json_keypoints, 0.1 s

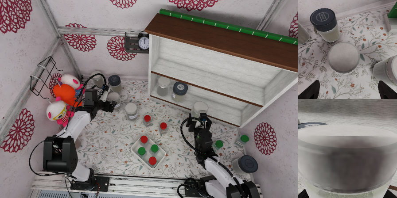R 349 -268 195, 99 -6 -11, -6 -100 3, 80. L 444 261 159, 71 -25 -66, -34 -94 -1, 92. Camera -91 -3 982, 57 2 -82, 5 -100 1
{"right": {"points": [229.8, -260.8, 208.2, 351.9, -218.6, 193.8, 345.8, -318.3, 197.0]}, "left": {"points": [358.7, 290.8, 237.9, 424.3, 207.8, 158.2, 462.7, 313.2, 158.9]}}

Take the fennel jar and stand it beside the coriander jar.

{"right": {"points": [238.5, -263.6, 216.0, 361.0, -229.4, 207.6, 354.9, -315.0, 208.5]}, "left": {"points": [366.3, 291.2, 225.9, 435.6, 211.9, 145.3, 467.7, 320.4, 145.5]}}
